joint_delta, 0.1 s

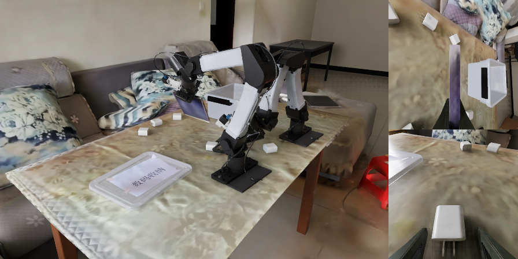R joints 84 113 38 34 49 32, 163 140 19, 80 42 -43, 48 -88 2, 72. L joints 2 70 55 -35 31 -29, 323 154 195, 57 -50 -65, 10 -75 66, 10. Camera -533 988 553, 64 -66 -39, -71 -70 0

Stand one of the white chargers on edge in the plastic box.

R491519521526490488501 L500500500500500500490
